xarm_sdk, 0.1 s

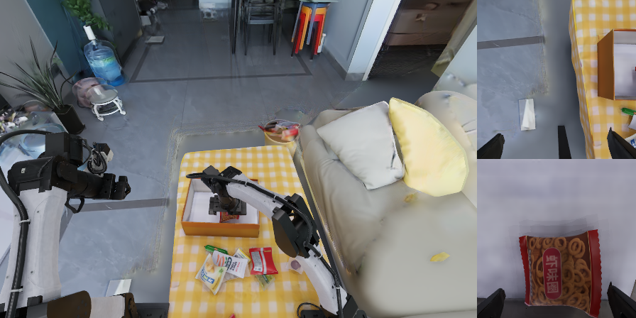R 346 21 66, 13 -1 -99, -1 -100 1, 91. L 278 348 317, 48 -2 -87, -2 -100 1, 92. Camera -104 -21 859, 68 0 -73, 0 -100 0
right.set_servo_cartesian([346.3, 21.0, 66.4, 179.7, -7.3, -0.5])
right.set_gripper_position(844)
left.set_servo_cartesian([277.6, 348.4, 317.4, 179.3, -29.0, -0.7])
left.set_gripper_position(850)

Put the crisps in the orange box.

right.set_servo_cartesian([343.9, 29.3, 136.6, 183.9, -6.2, 13.4])
right.set_gripper_position(846)
